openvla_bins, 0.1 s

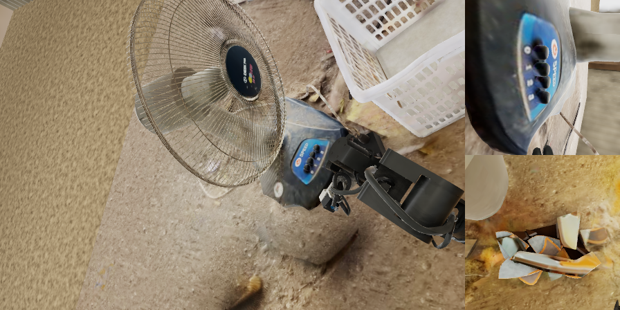R 669 -27 450, 82 -17 55, 57 33 -75, 92. L 242 12 1222, -31 -11 94, -84 -43 -33, 0. Camera 1067, -69 -31 -66

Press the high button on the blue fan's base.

128 128 128 128 128 128 255 123 124 132 128 127 128 0
